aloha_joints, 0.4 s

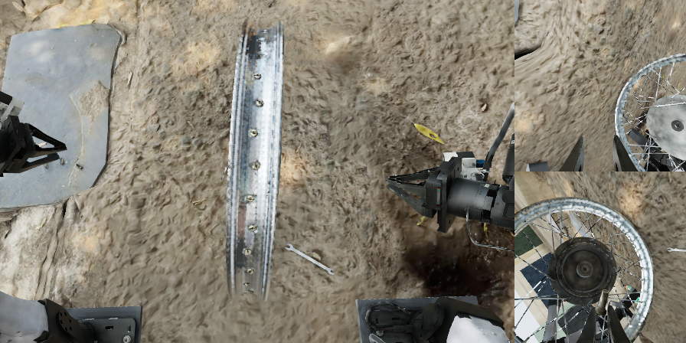R joints -16 63 40 -49 -51 50, 233 -240 302, 41 70 -58, -64 -23 -73, 9. L joints 28 109 75 -61 39 6, 336 369 232, 23 -58 -78, 33 -71 63, 25. Camera 60 -1 870, 33 -2 -94, -3 -100 1
[0.481, 1.904, 1.305, -1.064, 0.680, 0.099, 0.27, -0.287, 1.095, 0.694, -0.847, -0.897, 0.870, 0.10]

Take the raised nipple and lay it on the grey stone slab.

[0.395, 1.539, 1.139, -1.125, 0.928, -0.029, 0.28, 0.069, 0.930, 0.803, -0.651, -0.990, 1.166, 0.00]
